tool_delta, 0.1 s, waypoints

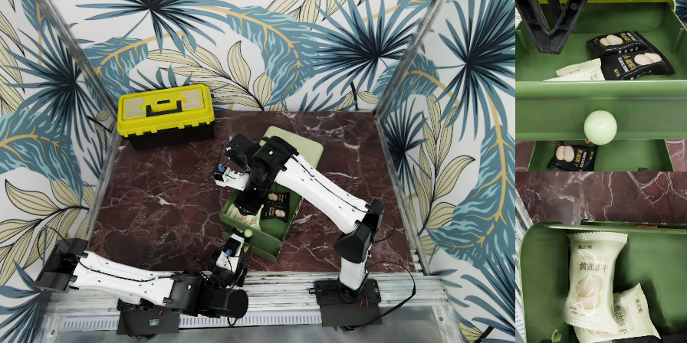R -20 722 317, -25 97 -7, 39 16 91, 50. L -39 774 212, 40 35 84, 90 0 -43, 44. Camera 962, 1 86 51, 100 -1 0

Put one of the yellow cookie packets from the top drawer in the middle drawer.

R504492501507500504501 L500500501501499500501
